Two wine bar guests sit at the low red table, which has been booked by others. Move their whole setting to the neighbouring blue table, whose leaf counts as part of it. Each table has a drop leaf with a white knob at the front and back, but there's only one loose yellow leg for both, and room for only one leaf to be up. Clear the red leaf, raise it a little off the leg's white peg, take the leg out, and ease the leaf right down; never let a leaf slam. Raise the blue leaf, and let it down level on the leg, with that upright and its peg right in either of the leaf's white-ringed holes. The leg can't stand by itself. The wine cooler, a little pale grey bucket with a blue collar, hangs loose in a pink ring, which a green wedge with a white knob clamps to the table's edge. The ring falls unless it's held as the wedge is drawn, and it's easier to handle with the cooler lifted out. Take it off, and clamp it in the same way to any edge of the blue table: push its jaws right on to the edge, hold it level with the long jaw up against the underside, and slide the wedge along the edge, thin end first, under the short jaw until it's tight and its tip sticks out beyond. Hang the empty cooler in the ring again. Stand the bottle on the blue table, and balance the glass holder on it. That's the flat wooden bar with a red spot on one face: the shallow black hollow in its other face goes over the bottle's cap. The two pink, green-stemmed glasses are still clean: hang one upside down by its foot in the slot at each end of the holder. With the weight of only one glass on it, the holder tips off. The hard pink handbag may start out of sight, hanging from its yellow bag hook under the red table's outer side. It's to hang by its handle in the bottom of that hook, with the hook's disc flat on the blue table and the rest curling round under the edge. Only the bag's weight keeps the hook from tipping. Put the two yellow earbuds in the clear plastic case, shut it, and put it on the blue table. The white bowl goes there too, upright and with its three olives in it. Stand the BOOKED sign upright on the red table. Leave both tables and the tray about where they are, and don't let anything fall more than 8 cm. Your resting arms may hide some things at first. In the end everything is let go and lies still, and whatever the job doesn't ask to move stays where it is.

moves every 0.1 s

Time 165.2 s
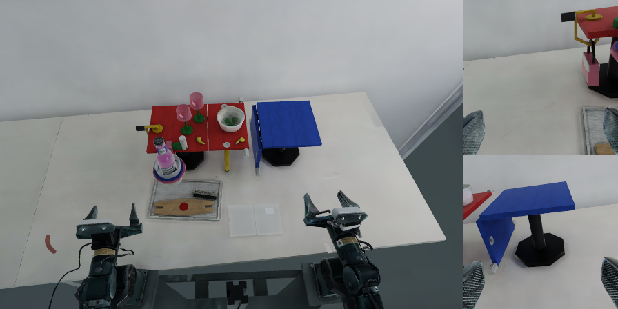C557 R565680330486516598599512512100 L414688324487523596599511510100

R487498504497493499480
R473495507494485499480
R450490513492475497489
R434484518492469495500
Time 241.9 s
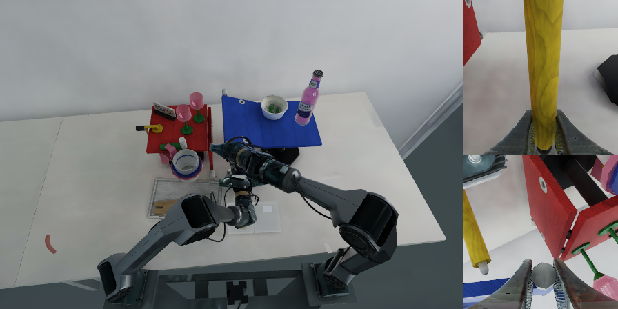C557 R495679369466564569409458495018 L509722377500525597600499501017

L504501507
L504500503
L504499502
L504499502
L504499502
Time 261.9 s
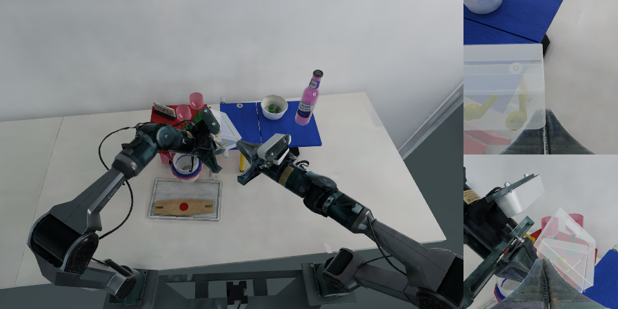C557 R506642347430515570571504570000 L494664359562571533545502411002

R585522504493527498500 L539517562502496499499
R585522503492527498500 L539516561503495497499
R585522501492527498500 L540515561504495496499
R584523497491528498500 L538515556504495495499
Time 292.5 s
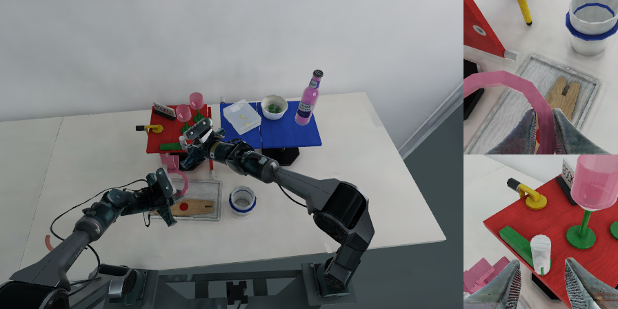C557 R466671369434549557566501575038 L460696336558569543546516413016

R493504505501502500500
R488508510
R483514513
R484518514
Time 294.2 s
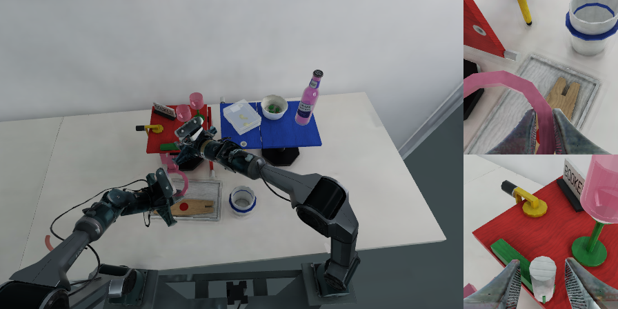C557 R459676375436549559567500574038 L460696336558569543546516413016

R500499500500501500462
R500500500500500500476
R500500499500500499482
R500500499500500499482
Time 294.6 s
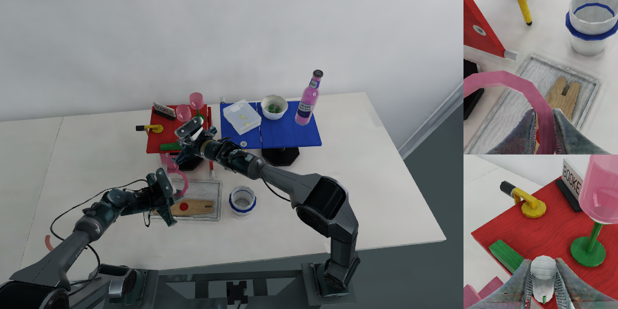C557 R459675375436549559568500574019 L460696336558569543546516413016

R500500499500500500482
hold
hold
hold
hold
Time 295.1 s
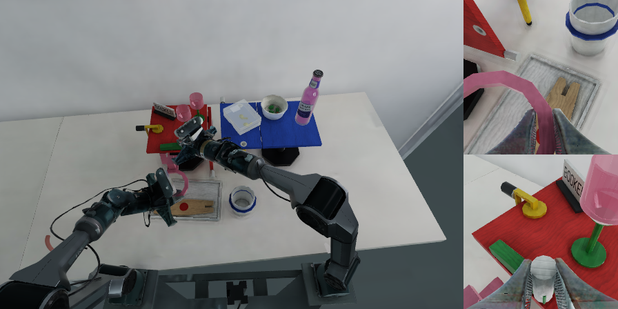C557 R459675375436549559568499574019 L460696336558569543546516413016

R505490502499501499490 L508503491499503501490
R510480503499502498490 L517505482497506503490
R530470506495504493490 L532509471495511506490
R549461508492505490490 L542510465493513509490
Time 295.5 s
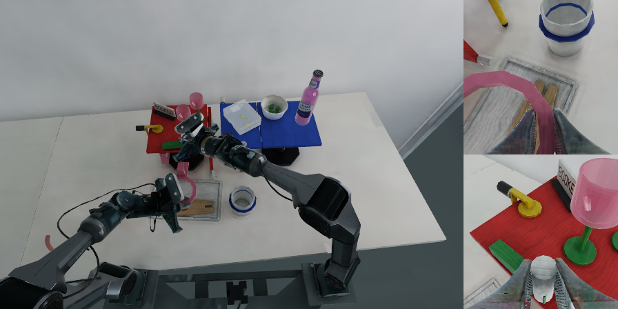C557 R463671376440554559569498572019 L468698328560573533537511408016

R571463509489503487490 L554508470496515512490
R582470506488499487490 L564504479500516513490
R587481504490495488490 L573498490507514510490
R587487503492493489490 L579494496512513507490
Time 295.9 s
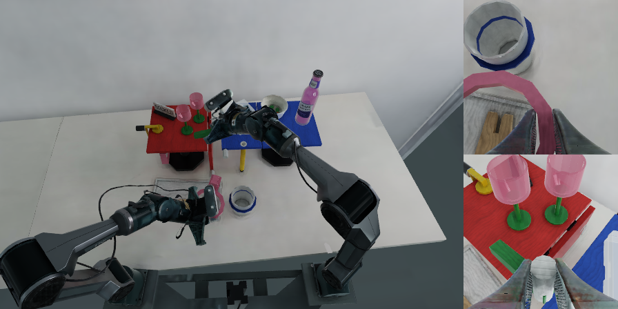C557 R489661380449568552569497572019 L488701320553583519515512402016

R586488502496491491490 L583493504512506501490
R586489499498491493490 L585493510510501497490
R585490496499492500490 L585494518505494493490
R584490494498493506490 L584495523501489491490
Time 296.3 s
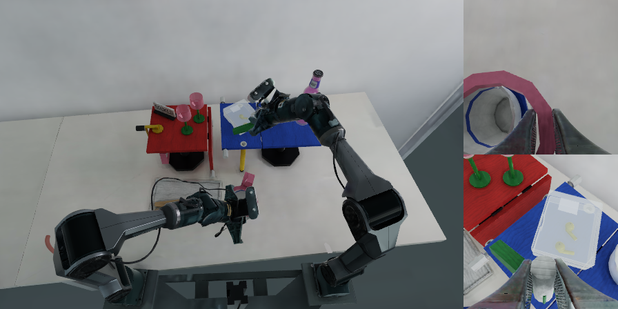C557 R519657382449572547564495577019 L514703323551583523514519403015

R582495494501496514490 L581488530497483488490
R581500494503499520490 L579482534495479486490
R574514495508502520490 L568472536494478486490
R567525496512503517490 L558467536494479487490
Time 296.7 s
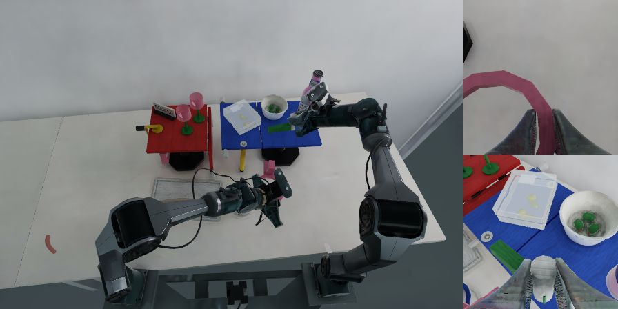C557 R547660382438561550566506575019 L537700335554578530538509408015

R552532495514502510490 L536473536497486491490
R541534494514502504490 L519480538500492494490
R521529496510501501490 L506487534502497497490
R507526499506501500490 L502490531502499498490
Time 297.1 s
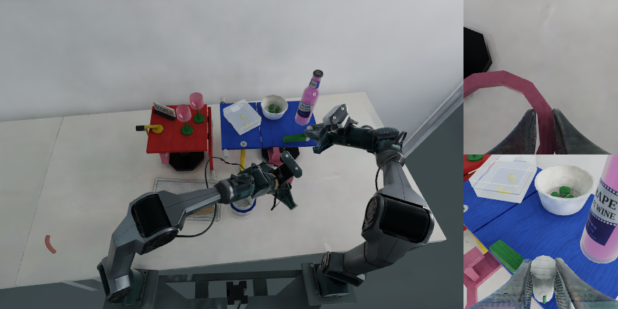C557 R559671380436552557567500574019 L543697345554577534548505412015

R501515501503501501490 L503490518
R500508502 L505490508502501497490
R499502501 L505490503502501497490
L505490502502501497490
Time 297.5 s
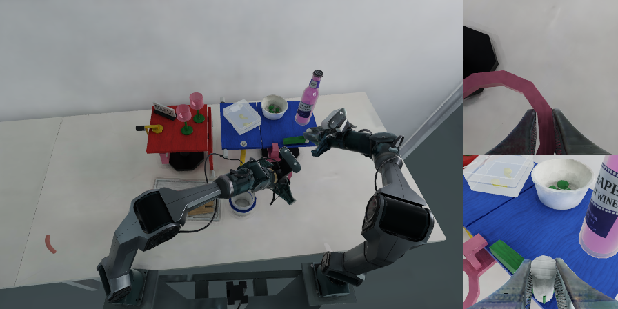C557 R559674380437551559567499574019 L543697348554577534548505412015

L504490502502500497490
L504490503502500497490
L504491503502500497490
L503491502502500498490
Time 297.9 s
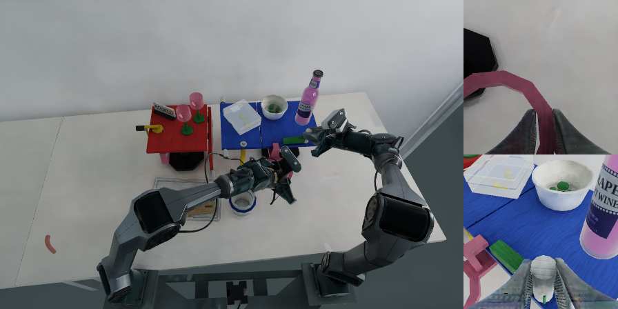C557 R559674380436550559568499574019 L544696348555577534547505412015

L502493502
L502494502
L501496501
L501497501
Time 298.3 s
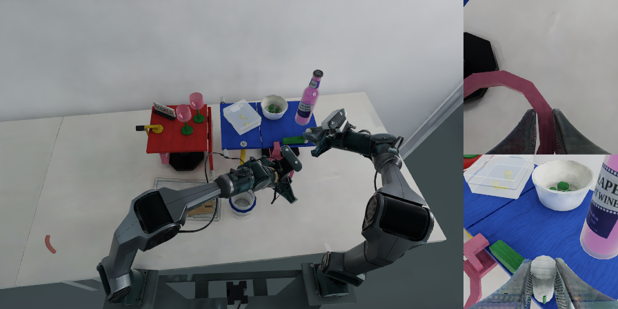C557 R559674380436550559568499574019 L544695349555576534547505412015

hold
hold
hold
R498503502501501502490 L500496504
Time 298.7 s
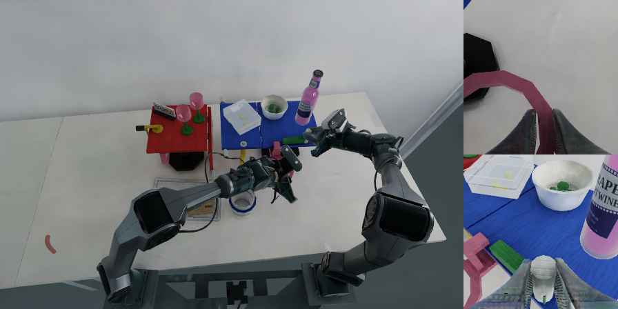C557 R559674380436550559568500574019 L544695349555576535547506412015

R495505503503502503490 L499494508501500501490
R496505503503502503490 L498494510
R497502503 L496499509500500504490
R498500502 L497499507501501504490
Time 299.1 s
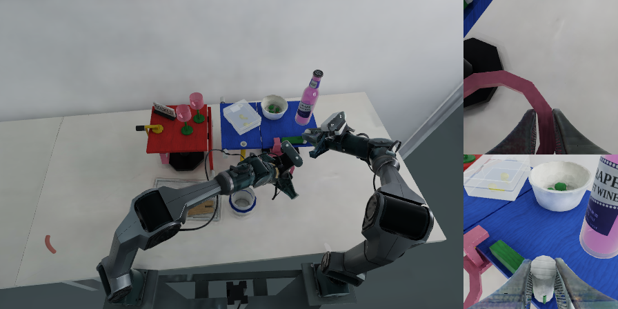C557 R559675381436546562570500572019 L545692351555576535549506413015

R498499501 L497497506501501503490
R498500500 L498497504
R498500500 L498498504
R498500500 L498498504
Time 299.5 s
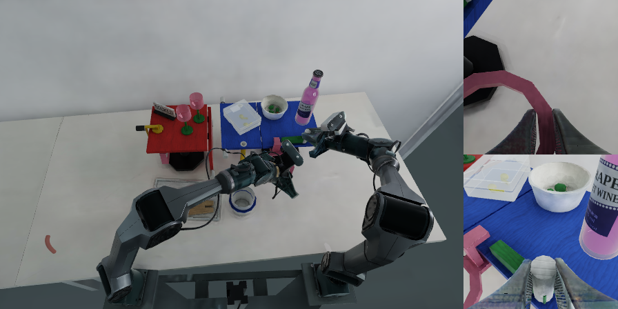C557 R558675381436546562569500572019 L544692351554577535549506413015

L498498504
L498498504
L498498504
L499498504
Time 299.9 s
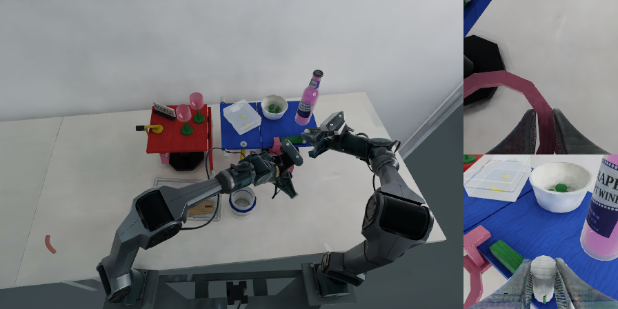C557 R558675381436546562569500572019 L544692351554577535548506413015

L499498503
L500497503
L501498502
L501498501
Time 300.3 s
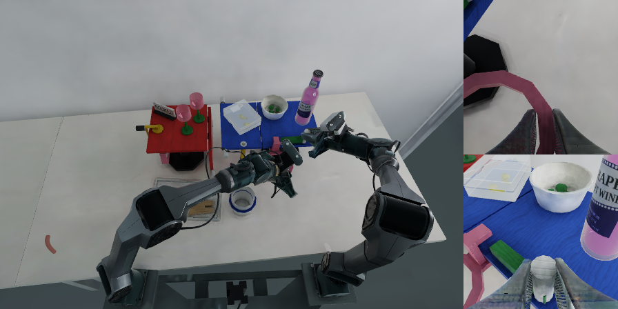C557 R558675381436546562569500572019 L544692352553577535548507412015

L501497501
L501498501
L501498500
L501498500
L501498500
L501498500
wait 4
R495500500
R490500500
R486499499499499500490
R485498499
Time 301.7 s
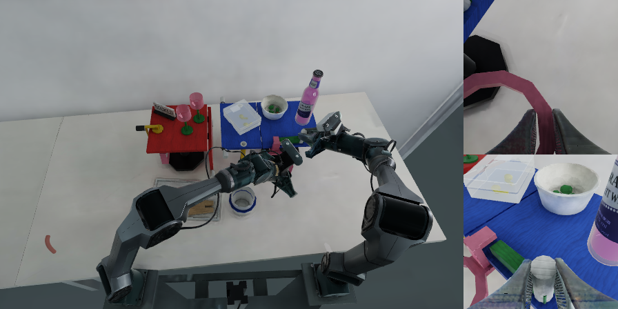C557 R555676381436546561569500573019 L544692352553577535548507412015

R485499498
R485499498
R486499498
R486498498
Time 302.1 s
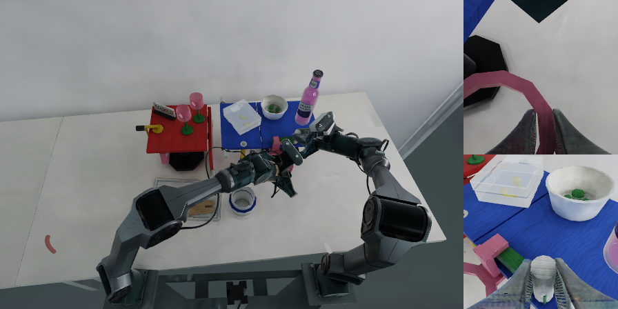C557 R550676381435547560568499573019 L544692352553577535548507412015

R488499498
R489499498 L501499500
R491499498 L501498500
R491499498 L501498500
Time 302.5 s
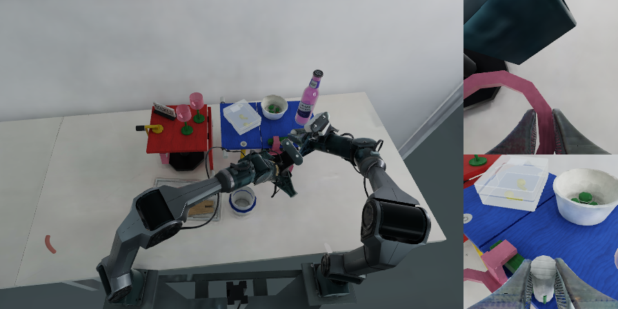C557 R547676380436547561569499573019 L544692352553577535548507412015

R494499498 L501498500
R495499498 L502497500
R495498498 L502498500
R496499498 L502498500
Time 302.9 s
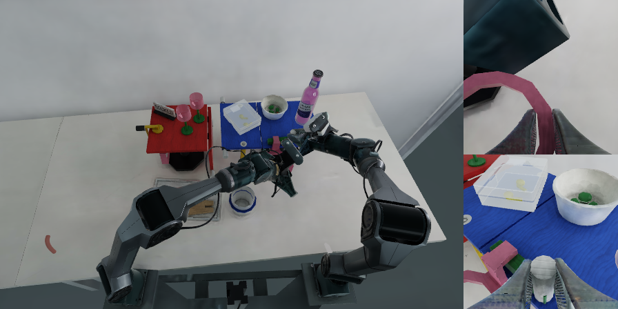C557 R547676380437547561569499572019 L544692352553577535548507412015

R496499498 L502499500
R496499498
R496499498
R497499498
